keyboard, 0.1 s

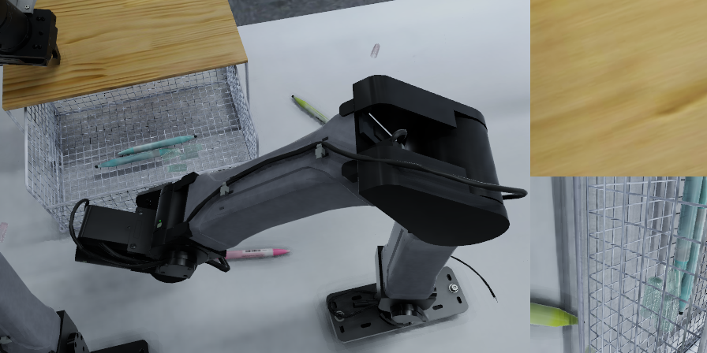R -140 609 302, -20 69 69, -22 -72 66, 3. L -329 504 495, 2 92 39, 100 1 -7, 27. Camera 703, 0 87 50, 100 0 0

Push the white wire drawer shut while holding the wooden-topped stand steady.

-
